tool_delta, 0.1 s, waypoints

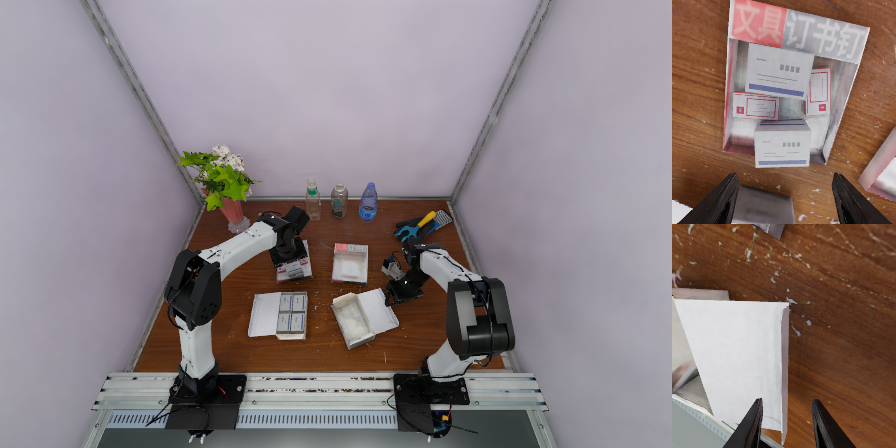R 182 823 355, -34 93 -13, 87 37 33, 37. L -155 784 492, -2 97 23, 93 -7 36, 64. Camera 889, 0 77 64, 100 0 0

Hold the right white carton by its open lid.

R502500517501498499499 L500500499499500500501
